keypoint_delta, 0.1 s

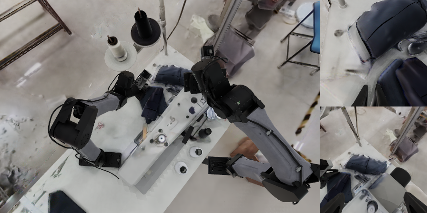R 130 584 272, -6 71 71, 100 -1 9, 90. L -89 865 335, 57 68 46, 67 -6 -74, 14. Camera 890, -2 97 25, 100 2 0

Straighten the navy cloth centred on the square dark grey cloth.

R500500500495500500504500501 L480471483530478497491475542
